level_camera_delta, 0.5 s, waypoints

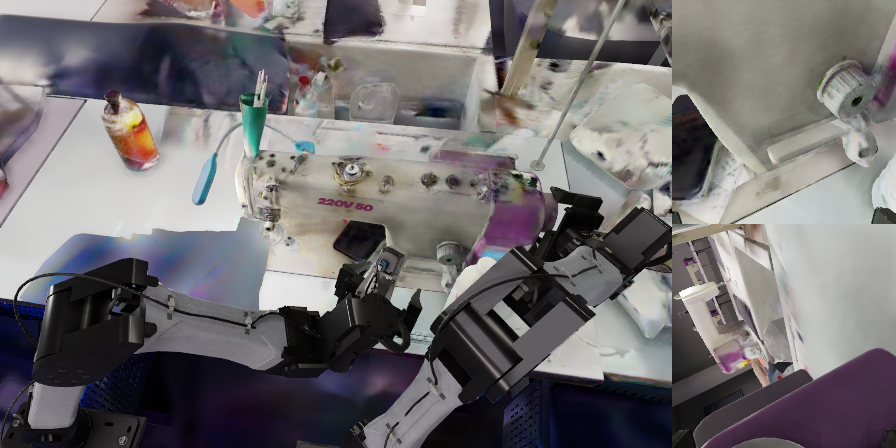R 366 664 489, -12 42 90, -22 87 -44, 92. L 92 689 371, 51 36 78, 84 1 -55, 91. Camera 809, 0 82 58, 100 0 0

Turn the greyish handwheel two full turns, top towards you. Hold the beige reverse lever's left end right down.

R501484499457492493500 L500500500500500500501
